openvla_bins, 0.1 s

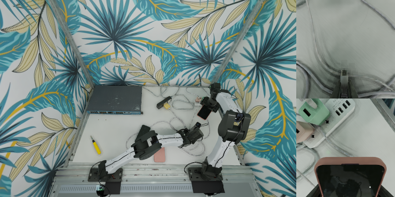R 462 70 950, 17 41 89, 76 52 -38, 74. L 325 259 923, 46 -1 89, 75 55 -38, 9. Camera 897, 1 -62 -78

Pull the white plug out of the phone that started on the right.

129 129 129 127 128 129 163 128 128 128 128 128 128 0
